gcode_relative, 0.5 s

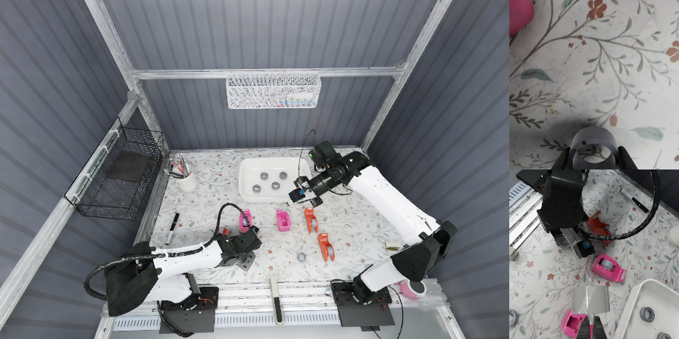R 223 -50 285, -13 72 -68, 85 44 30, 4. L 134 110 32, 23 -19 -95, -58 -81 2, 35. Camera -121 66 886, 63 0 -77, -2 -100 -1

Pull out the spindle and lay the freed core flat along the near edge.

T1 G91 G1 X0.0 Y0.0 Z0.0 A0.0 B0.0 C0.0 S0.0
T2 G91 G1 X0.1 Y0.2 Z-5.2 A0.0 B-0.2 C0.0 S31.0
